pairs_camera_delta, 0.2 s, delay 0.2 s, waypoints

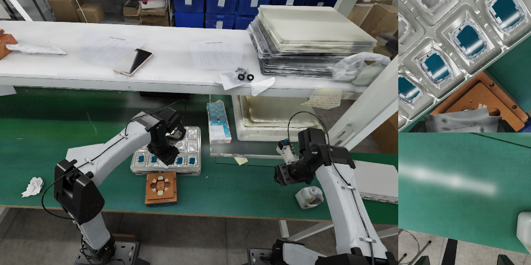R 306 163 691, -8 42 90, 98 -12 14, 56. L -128 101 761, 5 52 85, 78 52 -36, 57. Camera 1466, 2 -62 -79

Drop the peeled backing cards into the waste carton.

R: position x=+0 y=+0 z=+0 rotation rx=+0.1 ry=+0.1 rz=-0.4 grip=+1 | L: position x=-223 y=+9 z=-18 rotation rx=-2.0 ry=-23.6 rz=-28.9 grip=-40
